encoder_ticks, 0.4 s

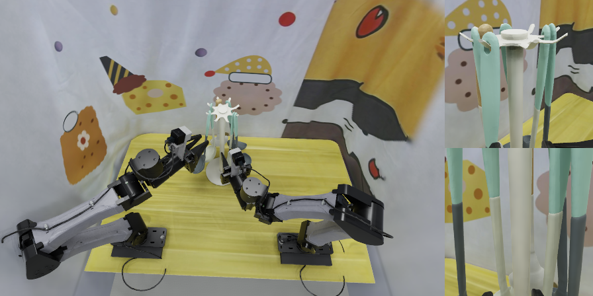R joints 70 79 30 52 46 -2, 237 -8 255, 92 40 3, 40 -92 -1, 28. L joints -52 45 39 6 -8 -1, 225 73 351, 73 -69 0, -69 -73 0, 30. Camera -165 0 926, 54 1 -84, 4 -100 1
2840,2942,2394,2637,2575,2026,28,1460,2557,2493,2117,1959,2042,30

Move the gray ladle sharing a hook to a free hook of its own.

2773,2632,2293,2476,2352,2008,32,1460,2557,2493,2117,1959,2042,30
